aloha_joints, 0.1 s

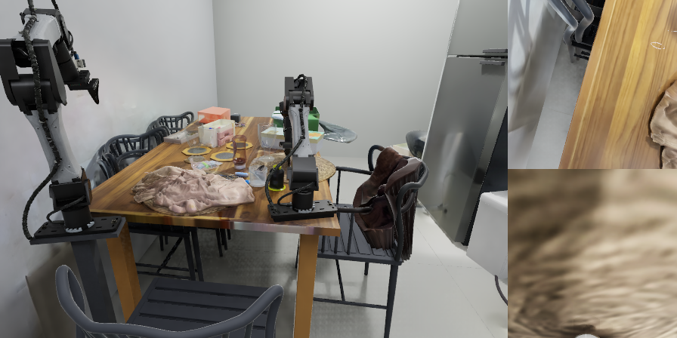R joints -10 138 112 -86 0 0, 366 -379 23, -37 6 -93, -17 -98 1, 16. L joints 12 76 98 -85 6 10, 271 347 314, 46 -1 -89, 0 -100 2, 93. Camera -727 -57 451, 92 -14 -37, -15 -99 0
[0.204, 1.333, 1.706, -1.475, 0.110, 0.177, 1.00, -0.183, 2.415, 1.957, -1.500, 0.006, -0.006, 0.18]

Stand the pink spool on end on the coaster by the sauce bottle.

[0.204, 1.333, 1.706, -1.475, 0.110, 0.177, 1.00, -0.185, 2.302, 1.909, -1.481, -0.004, 0.018, 0.14]
